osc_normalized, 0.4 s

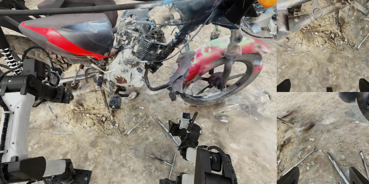R 338 -257 264, 88 27 -40, 19 -96 -22, 68. L 273 325 499, 50 0 -87, 1 -100 0, 94. Camera -111 -57 1040, 64 4 -76, 10 -99 3

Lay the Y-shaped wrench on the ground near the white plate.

[-0.059, 0.466, 0.312, 0.219, -0.013, -0.010, -0.45, 0.000, 0.000, 0.000, 0.000, 0.000, 0.000, -1.00]
